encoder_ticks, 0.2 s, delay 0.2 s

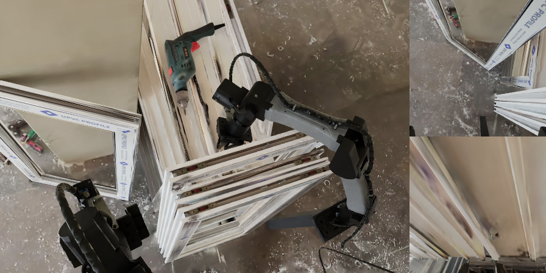R joints 31 134 113 -71 -23 60, 349 -29 653, -23 31 -92, -51 -84 -16, 21. L joints 12 76 98 -83 6 10, 276 350 921, 50 -1 -86, 0 -100 1, 93. Camera 225 317 1612, 17 -30 -94, -43 -88 21
2395,3572,3331,1238,1791,2726,21,2187,2911,3166,1106,2119,2164,93

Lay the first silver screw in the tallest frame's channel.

2394,3583,3334,1227,1790,2724,22,2187,2911,3166,1106,2119,2164,93
